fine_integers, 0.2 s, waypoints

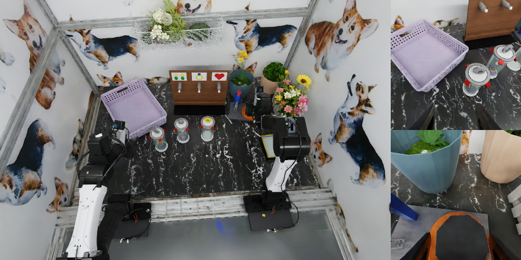R 484 -336 83, 81 -7 -58, -8 -100 1, 67. L 241 253 237, 81 -27 -52, -30 -95 2, 47. Camera -197 1 977, 52 -1 -85, -6 -100 -2
48445,-33630,8277,27444,-1096,14244,6694,24101,25330,23710,25794,-3818,14347,4700

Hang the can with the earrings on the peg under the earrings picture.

48459,-33639,8298,27432,-1101,14247,6756,22481,24808,23239,25027,-5178,14446,4794
